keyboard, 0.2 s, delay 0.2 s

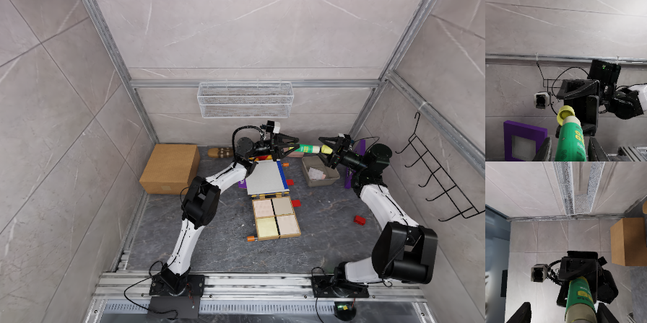R 284 522 521, -83 -7 55, -9 100 0, 53. L 194 515 523, 94 -31 -9, -11 -4 -99, 29. Camera 892, 0 76 65, 100 0 0

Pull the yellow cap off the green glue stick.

R> x40 L> s1 x29
